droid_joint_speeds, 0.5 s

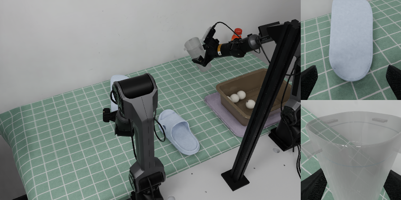R joints 8 105 -58 -43 -14 11, 485 -203 131, 80 26 -54, 50 -79 36, 75. L joints -1 98 -20 24 -44 -4, 353 237 70, 81 -25 -53, -35 -93 -11, 99. Camera -393 477 872, 65 -32 -69, -44 -90 0

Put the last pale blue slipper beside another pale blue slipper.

[-0.16, 0.43, -0.21, -0.14, -0.73, 0.45, 0.66, 0.00, -0.01, 0.00, 0.01, 0.01, -0.01, 0.00]
